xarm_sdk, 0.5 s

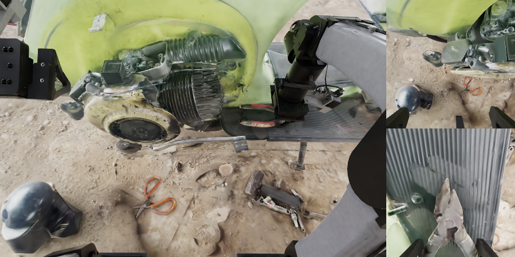R 366 -236 305, 3 -6 -100, -100 7 -3, 59. L 272 255 516, 49 1 -87, 1 -100 -1, 92. Camera 47 2 755, 52 0 -86, 1 -100 1
right.set_servo_cartesian([366.2, -235.8, 304.5, -178.1, -3.2, -94.3])
right.set_gripper_position(548)
left.set_servo_cartesian([271.7, 255.4, 515.6, -179.2, -29.2, -0.1])
left.set_gripper_position(850)

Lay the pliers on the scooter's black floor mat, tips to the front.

right.set_servo_cartesian([362.8, -233.0, 287.6, -180.6, -2.3, -95.2])
right.set_gripper_position(490)
left.set_servo_cartesian([271.6, 255.3, 515.7, -179.2, -29.2, -0.1])
